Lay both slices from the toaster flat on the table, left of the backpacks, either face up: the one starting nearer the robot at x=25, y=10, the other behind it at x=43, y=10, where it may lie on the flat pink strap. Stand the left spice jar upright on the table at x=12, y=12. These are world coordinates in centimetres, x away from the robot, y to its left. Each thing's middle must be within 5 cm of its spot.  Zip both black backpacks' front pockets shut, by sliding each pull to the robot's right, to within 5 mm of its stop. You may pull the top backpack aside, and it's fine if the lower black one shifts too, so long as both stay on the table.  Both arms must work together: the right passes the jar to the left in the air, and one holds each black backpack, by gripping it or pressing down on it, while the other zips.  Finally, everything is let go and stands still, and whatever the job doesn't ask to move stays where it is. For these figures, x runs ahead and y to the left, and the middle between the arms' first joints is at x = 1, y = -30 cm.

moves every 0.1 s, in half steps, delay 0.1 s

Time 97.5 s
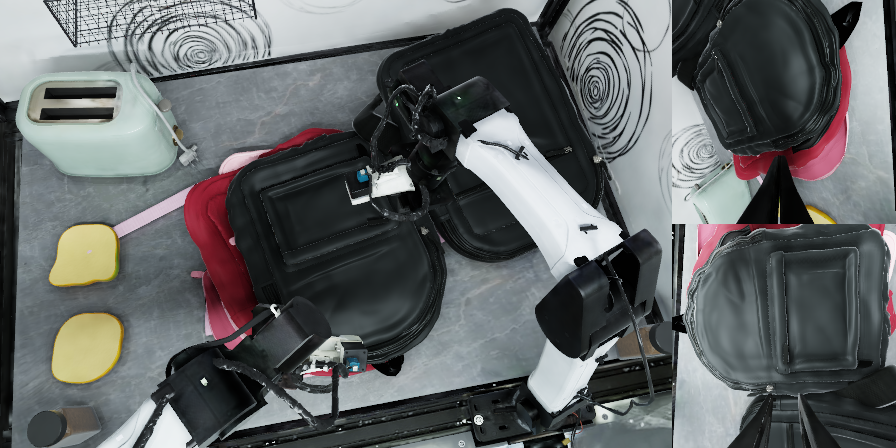C571 R525684324478597492473502596029 L486681276523588541492543410000

hold
L500504500
L500504500
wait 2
L500502500500500500540
L500502500500500500540
L500502500500500500535
L500502500500500500511
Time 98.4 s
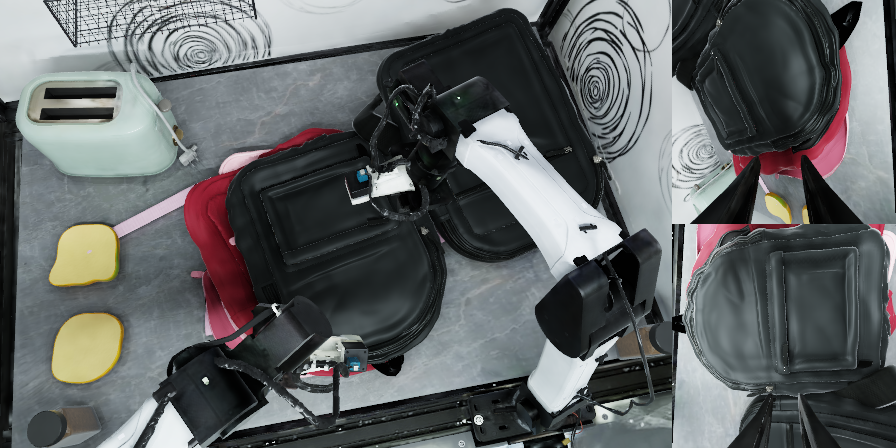C571 R525684324478597492473502596029 L487681276523589540492543410041

L500502500500500500506
hold
hold
hold
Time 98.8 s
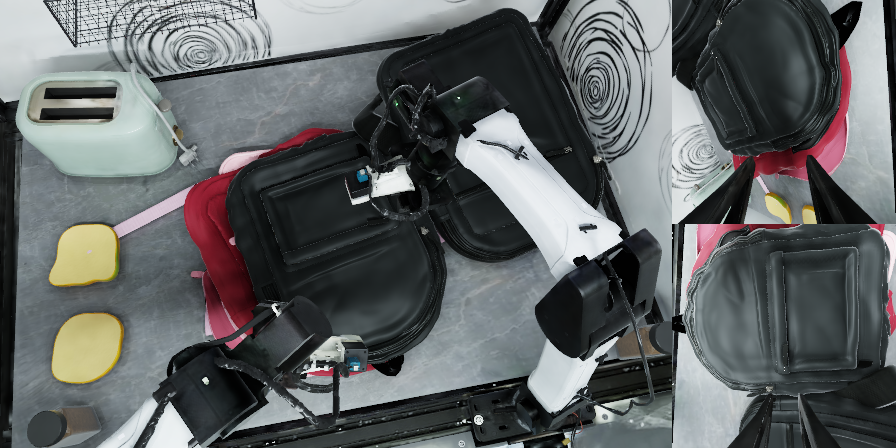C571 R525684324478597492473502596029 L487681276523589540492543410049

hold
hold
hold
hold
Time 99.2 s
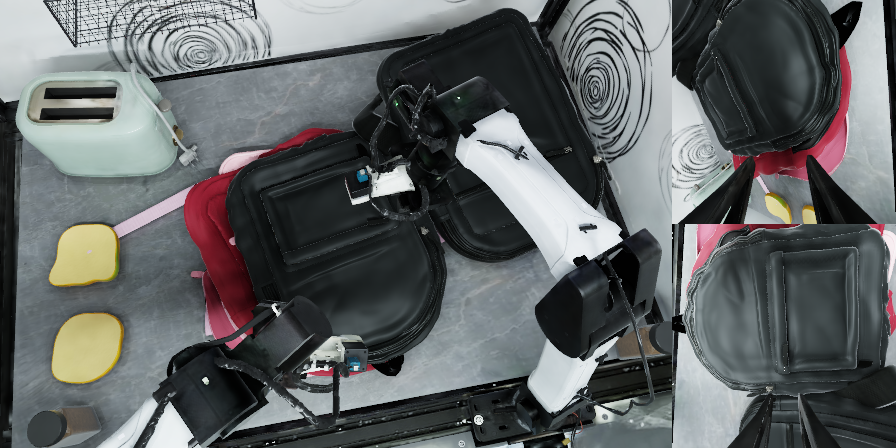C571 R525684324478597492473502596029 L487681276523589540492543410049

hold
hold
hold
hold
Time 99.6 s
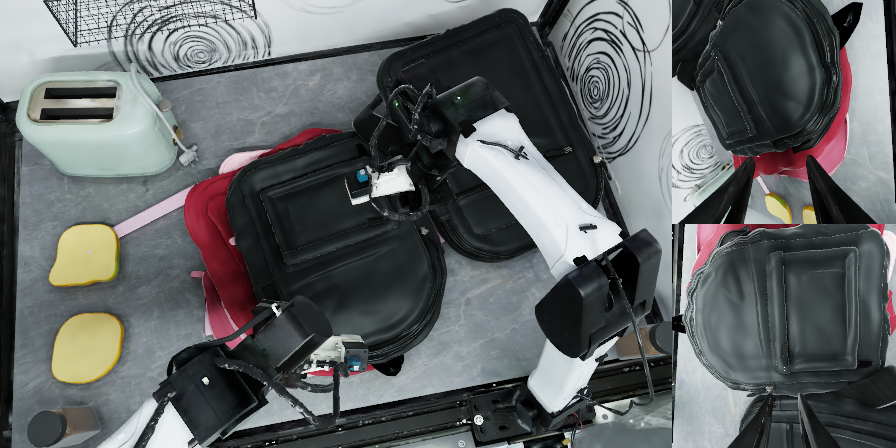C571 R525684324478597492473502596029 L487681276523588540492543410049

hold
hold
hold
hold
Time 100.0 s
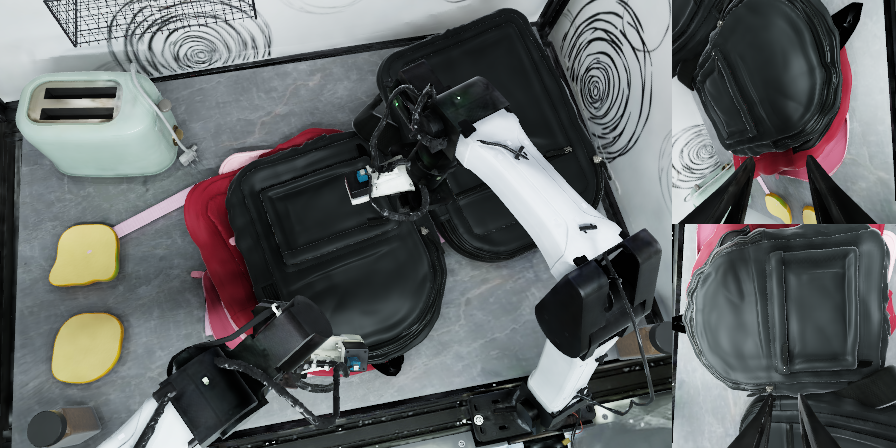C571 R525684324478597492473502596029 L487681276523588541492543410049

done
